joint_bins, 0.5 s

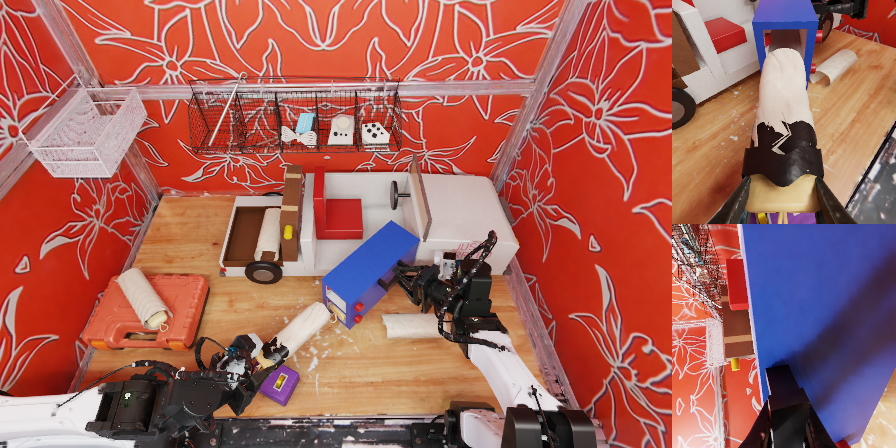R joints -3 62 27 11 -48 73, 309 -193 179, 64 71 -28, -20 -20 -96, 21. L joints -85 31 25 -30 -35 -20, 115 100 166, 63 -62 -47, -71 -70 -2, 42. Camera -127 -54 874, 65 1 -76, 0 -100 -1

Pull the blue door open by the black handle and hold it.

132 132 126 134 133 131 0 135 175 157 128 128 126 0
